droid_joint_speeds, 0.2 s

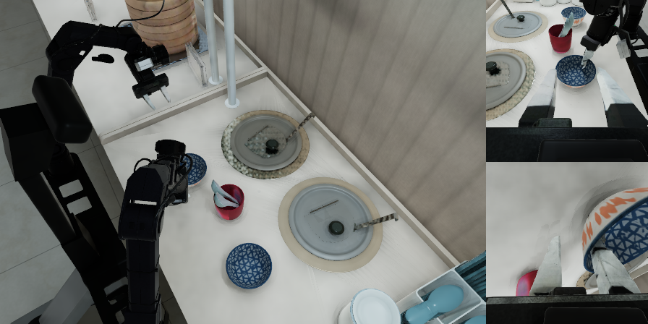R joints 53 113 -67 16 -14 -98, 275 -37 38, 33 21 -92, 50 79 36, 29. L joints -2 112 -91 63 -76 93, 329 155 209, -5 -97 -25, -100 6 -1, 43. Camera 113 -559 920, 33 47 -82, 81 -59 -1

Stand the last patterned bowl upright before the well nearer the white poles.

[0.00, -0.01, 0.05, -0.04, 0.00, 0.00, 0.70, 0.00, 0.00, 0.00, 0.00, 0.00, 0.00, 0.58]
